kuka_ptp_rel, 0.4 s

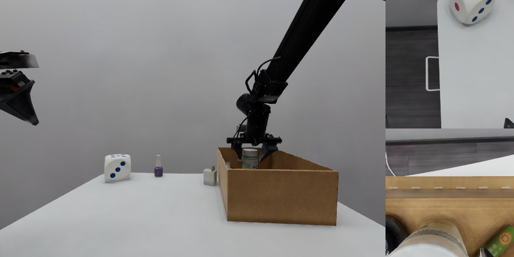R joints 15 125 87 -22 9 15, 508 -203 72, 48 -3 -88, -6 -100 0, 61. L joints 18 45 34 -33 16 15, 258 333 205, 70 -6 -71, -8 -100 0, 78. Camera -37 -12 194, 100 1 -3, 1 -100 -1

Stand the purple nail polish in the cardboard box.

R: PTP_REL {A1 0.08, A2 -0.02, A3 -0.26, A4 0.41, A5 0.03, A6 0.12}
R: GRIP(61.8)
L: GRIP(79.4)
